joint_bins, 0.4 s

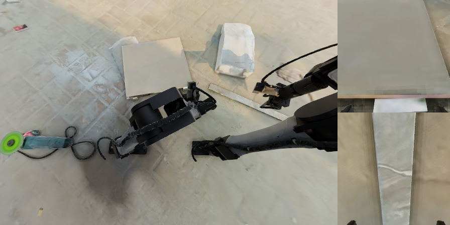R joints -49 115 89 -64 0 -112, 245 -504 71, -1 0 -100, 89 -45 -1, 69. L joints -62 132 69 6 -66 -54, 337 -97 13, 91 22 -35, 23 -97 -2, 73. Camera 62 4 550, 24 1 -97, 1 -100 0

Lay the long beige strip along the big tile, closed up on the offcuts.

128 128 128 128 128 128 186 128 102 105 137 120 138 230
